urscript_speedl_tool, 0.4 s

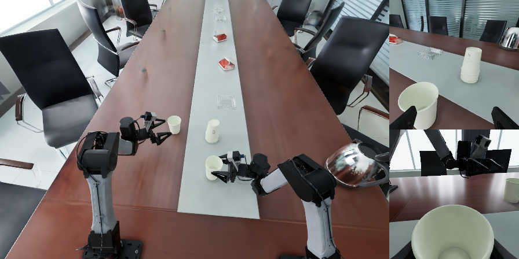R 105 721 420, -99 1 17, 17 2 99, 70. L -126 688 613, 91 5 42, 42 -5 -91, 94. Camera 810, 2 75 66, 100 -2 0

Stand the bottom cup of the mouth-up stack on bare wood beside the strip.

speedl(in_tool([-0.003, 0.001, -0.002, 0.00, -0.01, 0.00]), a=5) # right
rq_move(1) # right
speedl(in_tool([-0.007, 0.116, -0.006, -0.22, 0.01, 0.01]), a=5) # left
rq_move(0) # left
